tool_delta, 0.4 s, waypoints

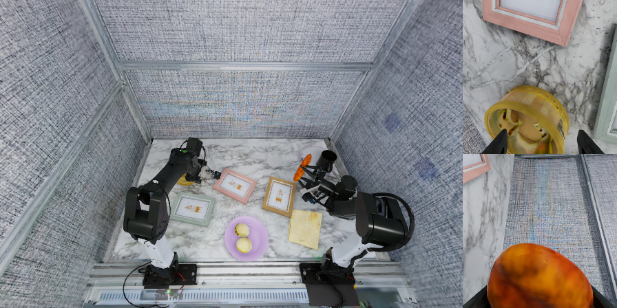R 314 708 491, -77 0 63, 3 -100 3, 80. L -148 755 517, 9 93 35, -24 36 -90, 58. Camera 886, 0 76 65, 100 0 0

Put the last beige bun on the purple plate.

R500500500500500500498 L389436530506489487491
